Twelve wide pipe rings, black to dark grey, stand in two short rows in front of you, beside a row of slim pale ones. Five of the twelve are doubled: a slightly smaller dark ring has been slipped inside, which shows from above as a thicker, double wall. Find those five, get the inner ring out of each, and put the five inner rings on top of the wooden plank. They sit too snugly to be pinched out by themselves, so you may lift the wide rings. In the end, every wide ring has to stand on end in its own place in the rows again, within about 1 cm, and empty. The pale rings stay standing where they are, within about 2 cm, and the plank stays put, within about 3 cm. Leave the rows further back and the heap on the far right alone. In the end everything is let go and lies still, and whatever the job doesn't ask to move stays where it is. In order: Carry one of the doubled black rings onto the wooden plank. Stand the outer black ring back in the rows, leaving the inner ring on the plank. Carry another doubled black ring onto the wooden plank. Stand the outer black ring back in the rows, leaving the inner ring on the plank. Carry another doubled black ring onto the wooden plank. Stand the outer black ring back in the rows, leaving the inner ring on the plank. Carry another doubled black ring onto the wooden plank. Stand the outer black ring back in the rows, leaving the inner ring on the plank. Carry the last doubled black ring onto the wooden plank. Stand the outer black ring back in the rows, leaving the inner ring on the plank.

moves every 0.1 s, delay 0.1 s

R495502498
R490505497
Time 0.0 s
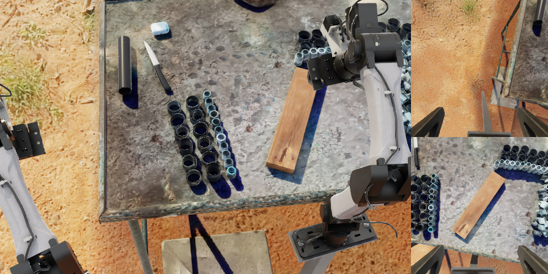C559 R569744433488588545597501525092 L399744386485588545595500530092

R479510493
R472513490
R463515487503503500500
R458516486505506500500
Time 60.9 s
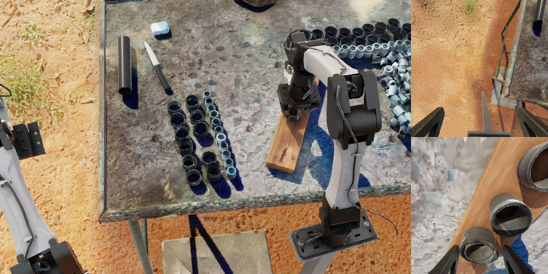C559 R561808448501600499599499511055 L399744386485588545595500530092

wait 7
R500498501501500500494
R500499500500500500494
R500499500500500500488
R500499500500500500488
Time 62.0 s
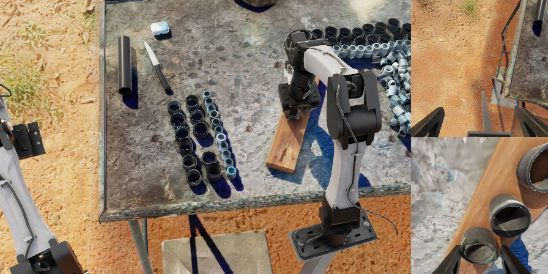C559 R561808449501600500599499511047 L399744386485588545595500530092

R500499500500500500488
R500499499500500500488
R500499499500500500488
R500500499500500500494
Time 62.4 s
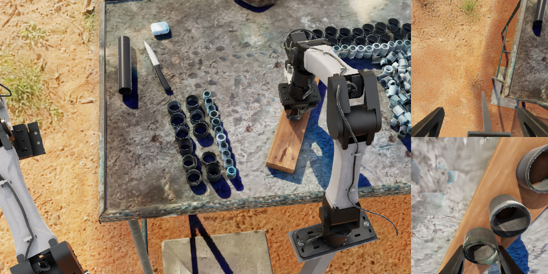C559 R561808449501600500599499511040 L399744386485588545595500530092

R500500499500500500494
R500494499501500501494
R500488499503500501504
R500477498505500501500
R500466497508500502500
R492460494510499502500
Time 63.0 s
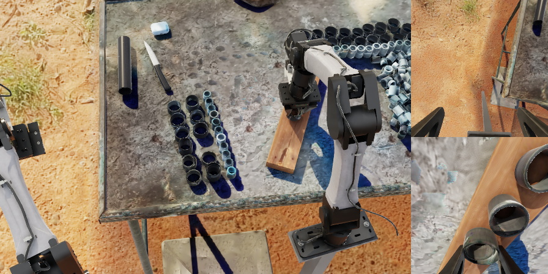C559 R561806449501600501599499511040 L399744386485588545595500530092

R483459492510499503500
R465472485507498503500
R448483479503498503500
R437491475501498503500
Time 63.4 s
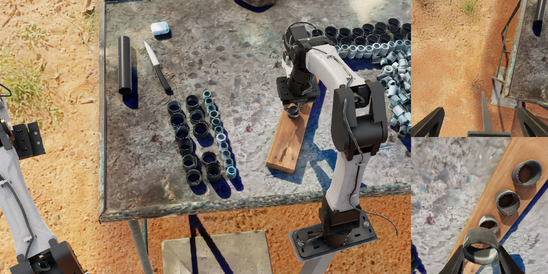C559 R555797448498599510599500514040 L399744386485588545595500530092

R435494474500500504500
R436496476500502504500
R436498478500503504500
R434502479499503503500
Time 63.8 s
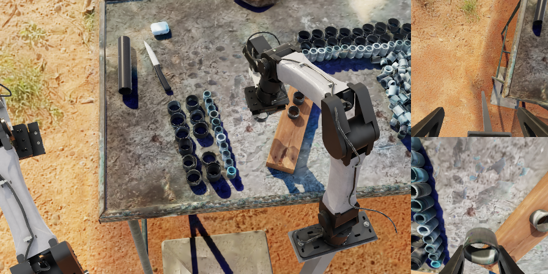C559 R534796440495599510598503522040 L399744386485588545595500530092

R434508478497503502500
R436512478497503501500
R438512478497503501500
R448514481497503500500
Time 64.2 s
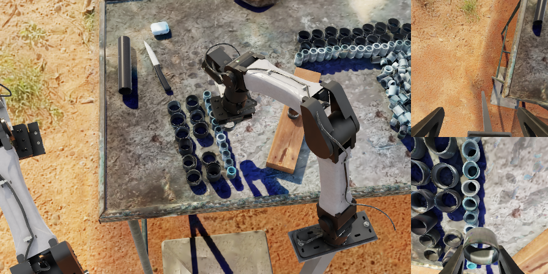C559 R512798434493599509596505526040 L399744386485588545595500530092

R456516483496503499500
R476520488495504497500
R490522492495505496500
R499516493496505496500
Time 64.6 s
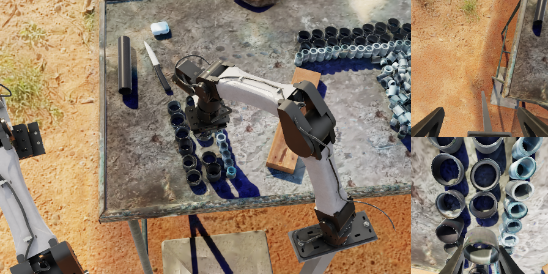C559 R498803430493600506596505527040 L399744386485588545595500530092

R500508494497504498500
R500503496498503499500
R500502496499503499500
R499502495
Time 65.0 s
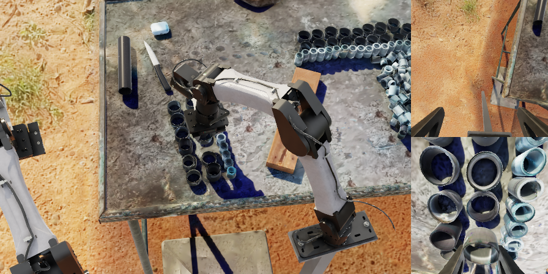C559 R498806430495600505597503526040 L399744386485588545595500530092

R499502495
R500502496
R500502496
R500502497
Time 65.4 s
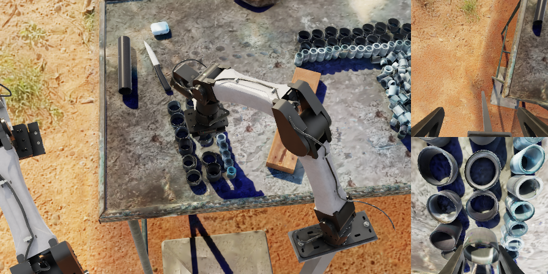C559 R498806429496600504597503523040 L399744386485588545595500530092

R500501498
hold
hold
hold
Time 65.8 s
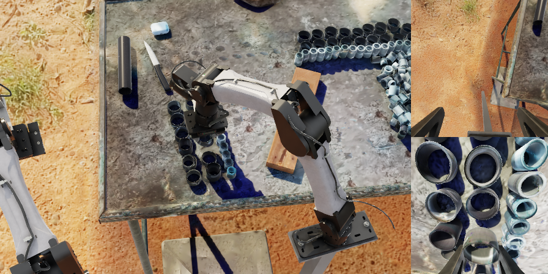C559 R498806429496600504597503523040 L399744386485588545595500530092

hold
R501504500499499499506
R501507499
R501512499498499498500
R501515499498499498500
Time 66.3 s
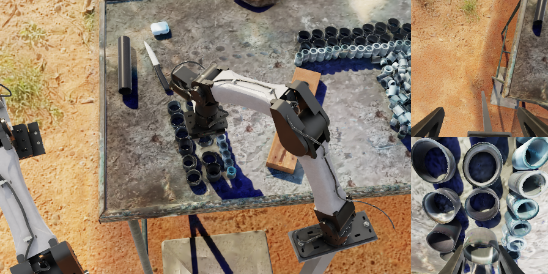C559 R499807428497600503597502523040 L399744386485588545595500530092

R501517499498499497500
R501516500498499498500
R500512500
R499508501
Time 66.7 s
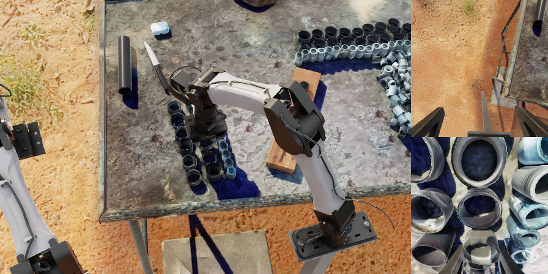C559 R499812428501600500597499523040 L399744386485588545595500530092

R498505501
R498504501
R498504501
R498505501
R498504501
R499504501
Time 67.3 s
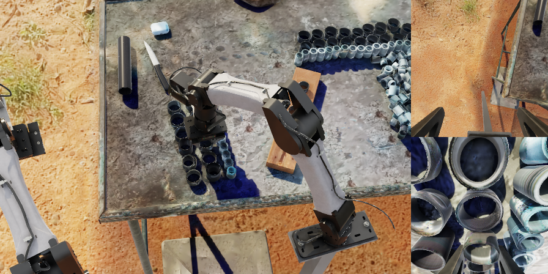C559 R499813428501600500597499523040 L399744386485588545595500530092

R500504500
R501504499
R501502499
hold
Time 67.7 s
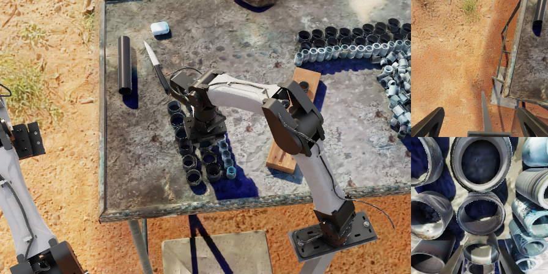C559 R499814428500600500597500523040 L399744386485588545595500530092

hold
hold
R500500500499500499514
R500500500499500499506
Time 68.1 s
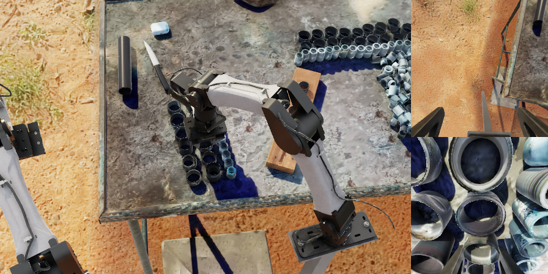C559 R499814428500600500597500523042 L399744386485588545595500530092

hold
R500498500
R499496501
R499496501
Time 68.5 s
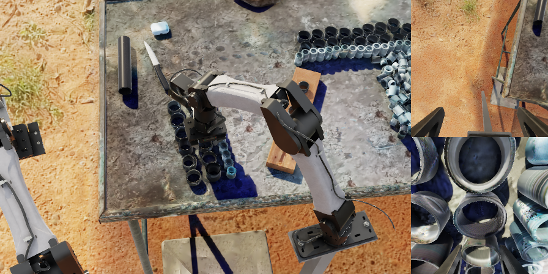C559 R499815428501600500597499523046 L399744386485588545595500530092

R499496500
R499491500501500502500
R499486501502500503500
R497473502504500506500
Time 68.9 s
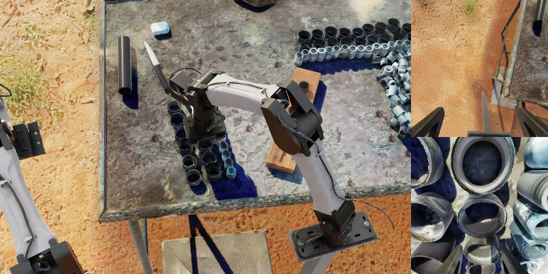C559 R499814428501600500597499523046 L399744386485588545595500530092

R496460504507500509500
R482454491507500510495
R469451478507500511495
R460464465504500508492
R459476459501502505492
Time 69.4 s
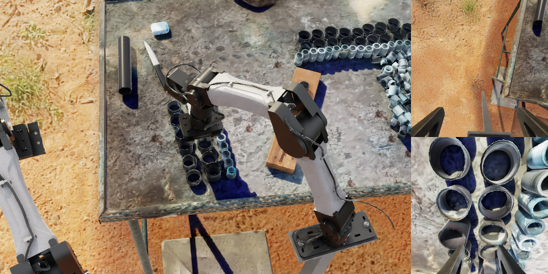C559 R493806425495600505596504526041 L399744386485588545595500530092

R473490471499505502492
R487503484498507499492
R498510494497507497492
R503509499498507497495
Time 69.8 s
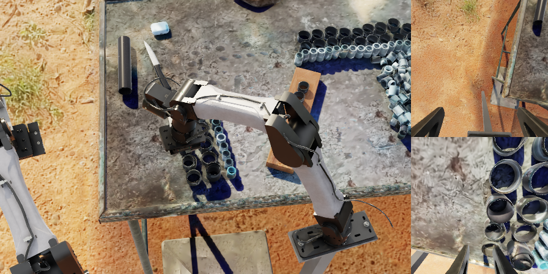C559 R483802415492600505596506529029 L399744386485588545595500530092

R501502501499505499500
R499497502500504501500
R499497503500504501500
R499498501500504501500
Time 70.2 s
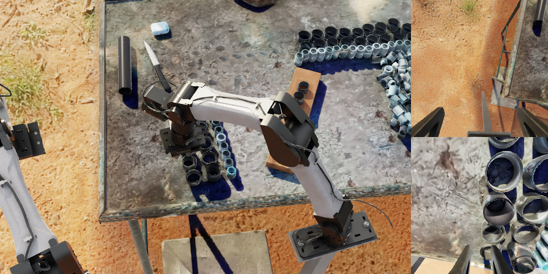C559 R483804414494600503596504527026 L399744386485588545595500530092

R499498501500503501500
R500499501
hold
hold
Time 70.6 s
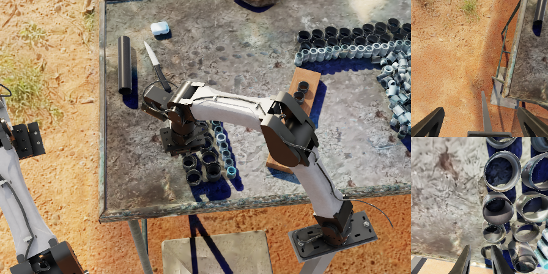C559 R483804414494600503597505524026 L399744386485588545595500530092

R500504500500500500495
R500508499499500499495
R501515499499500497495
R502521498498500496500
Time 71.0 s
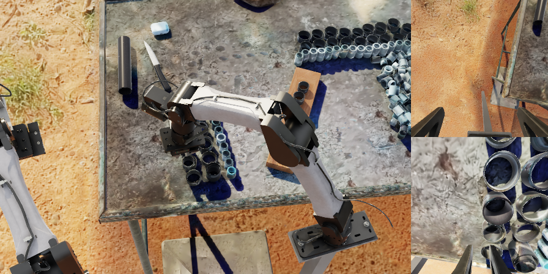C559 R483804414495600503597505524021 L399744386485588545595500530092

R503525498497500495500
R503524498497500495500
R502519498498500496500
R502515499
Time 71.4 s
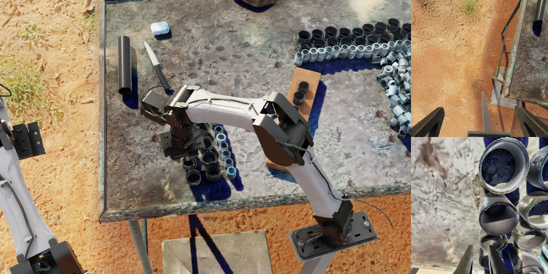C559 R484810414499600500597500523019 L399744386485588545595500530092

R501509499
R500507499
R500507499
R500507499
R500507499
R500507499
R500506500
R501506499
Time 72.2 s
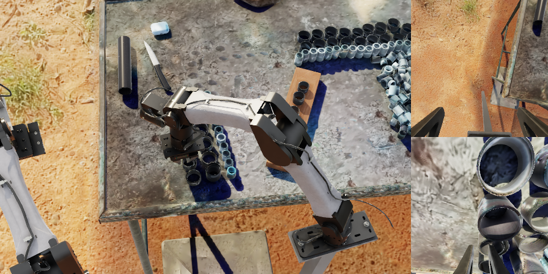C559 R484811414500600500597500523019 L399744386485588545595500530092

R501505499
R501503499
hold
hold
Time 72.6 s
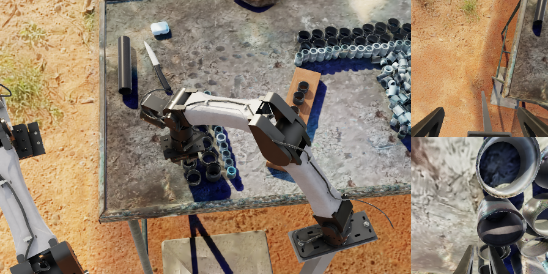C559 R484813414501600500597499523019 L399744386485588545595500530092

hold
R501500500500499500495
R501500500500499500495
R500500500500499500493
R500499500500499500494
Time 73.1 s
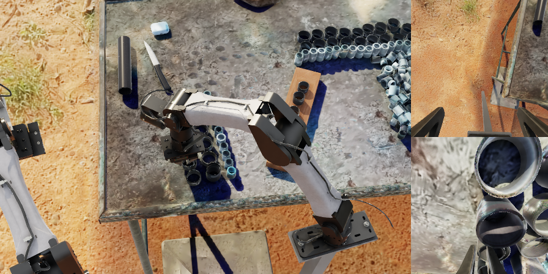C559 R485813414501600500597499523014 L399744386485588545595500530092

R499499500500499500495
R499499500500499500495
R499499500500499500495
R500499501500500500495
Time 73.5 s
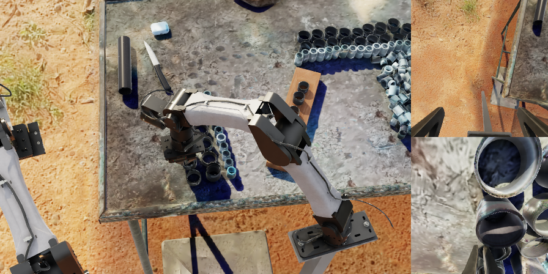C559 R485813414501600500597499523007 L399744386485588545595500530092

R500499501500500500495
R499499500500500500495
R499493500500499501506
R500487500501500502500
R500476500502500504500
R500465500503500506500
R502455501504500508500
R505446501505500509500
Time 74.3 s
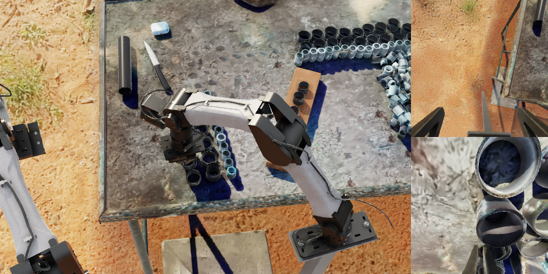C559 R485812414500600500597500523006 L399744386485588545595500530092

R522450506505501508500
R540461511504502505500
R559475517502504502500
R564482522503504501500
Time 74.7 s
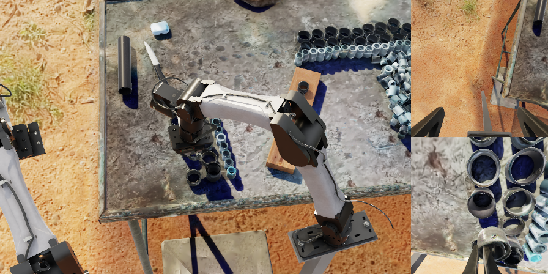C559 R491801415495600503597504522006 L399744386485588545595500530092

R564485524503503502500
R560485524505502503500
R559486525506501503500
R559488525506500503500
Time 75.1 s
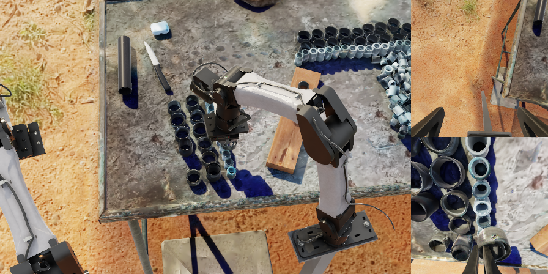C559 R514800422498600502599502515006 L399744386485588545595500530092

R559490525505500502500
R560492525505500502500
R559494524504499501500
R559495522504499501500
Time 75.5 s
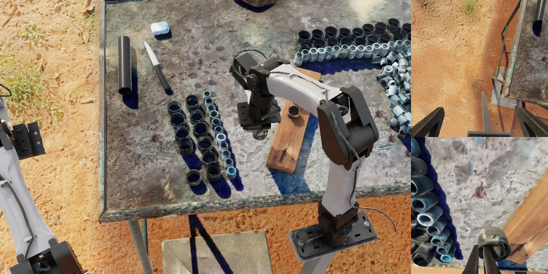C559 R535801430499600502599501510007 L399744386485588545595500530092

R549499519503498500500
R541503515502497500500
R522507509500496500500
R510513504498496499500
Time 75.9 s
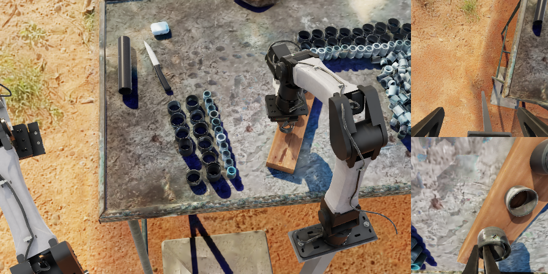C559 R551802436500600501600500508007 L399744386485588545595500530092

R502512501498497499500
R501508501
hold
hold
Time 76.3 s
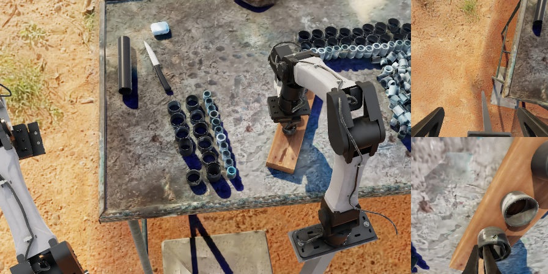C559 R553805436501600498599499511007 L399744386485588545595500530092

hold
R500499501502500501514
R500499500502500500509
hold
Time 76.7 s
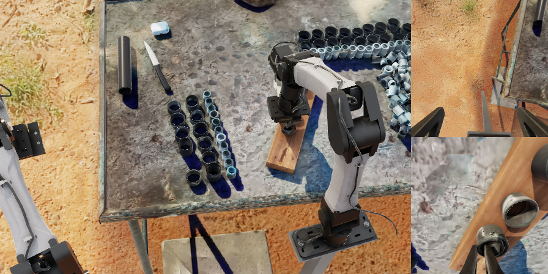C559 R553806437501600499599499511014 L399744386485588545595500530092

R500498500
R501497501
R501497501
R500497500
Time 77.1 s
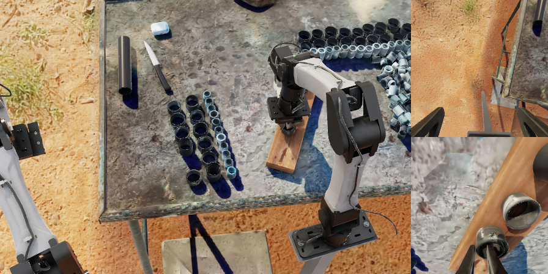C559 R553806436501600499599499511016 L399744386485588545595500530092

R500490501503500501500
R500484503505500502500
R500479504507501502500
R499477504508500503500
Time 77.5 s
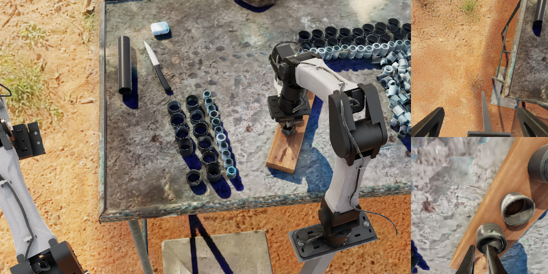C559 R553804437500600502599500511016 L399744386485588545595500530092

R502481503507500502500
R505487503506500502500
R510498502502500500540
R513507502499500499540
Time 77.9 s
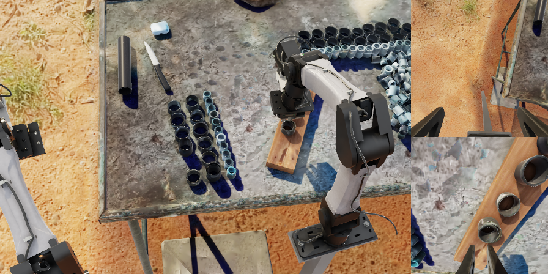C559 R553798438497599510599502511016 L399744386485588545595500530092

R511514501497500499532
R508518501495500498512
R504522500493499498500
R503525499492499498500
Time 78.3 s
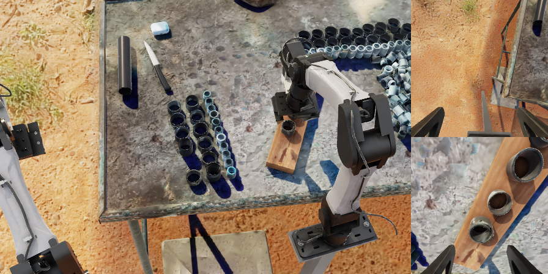C559 R556800437498600508599501510065 L399744386485588545595500530092

R503525499492500498495
R503522498493500498495
R502516499494500498492
R502513499495500499493
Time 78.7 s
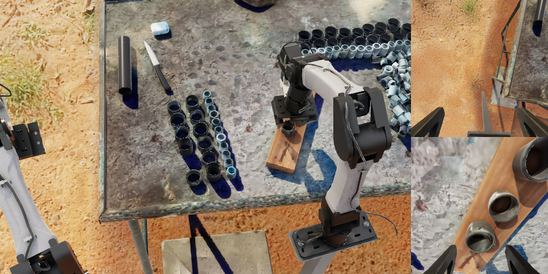C559 R556804437500600503599500511060 L399744386485588545595500530092

R502510500496500499495
R502509500497500499500
R502509500497500499500
R502509500497500499500
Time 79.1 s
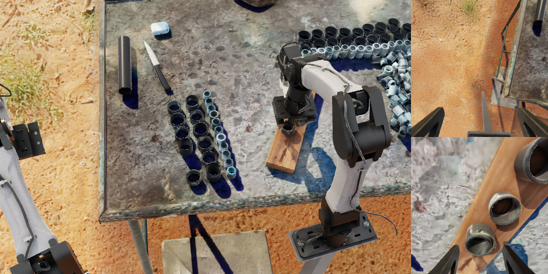C559 R556805437500600502599500511055 L399744386485588545595500530092

R502507500
R501504501
hold
hold
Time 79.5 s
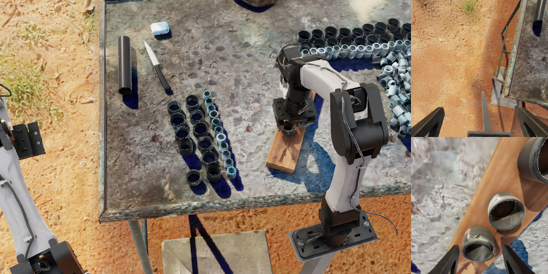C559 R557807437501600500599499511055 L399744386485588545595500530092

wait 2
R500499501500500500494
R500499501500500500494
R500499501500500500488
R500499501500500500488
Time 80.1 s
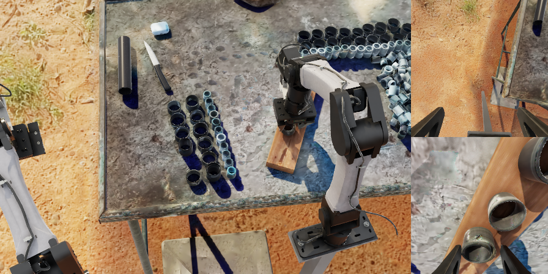C559 R557808437501600499599499511047 L399744386485588545595500530092

R500499501500500500488
R500498501500500500488
R500498501501500500488
R500499501500500500488
